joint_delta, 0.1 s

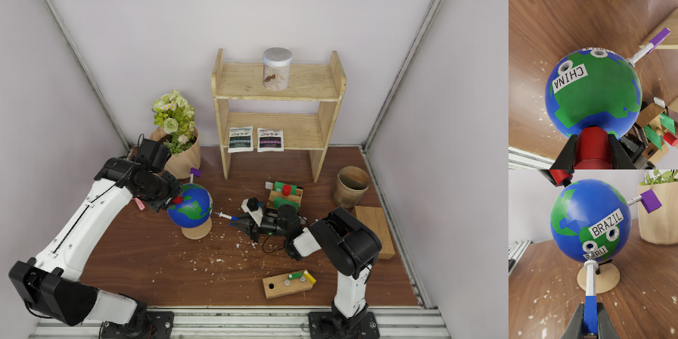R joints 34 107 33 68 -43 5, 287 23 113, 23 96 -13, 95 -25 -17, 9. L joints -18 83 88 -73 4 -67, 301 198 234, 33 -18 -93, 68 -64 37, 29. Camera -125 -42 883, 64 0 -77, 0 -100 0

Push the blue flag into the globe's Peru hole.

R502502507496497501491 L500500500500500500484
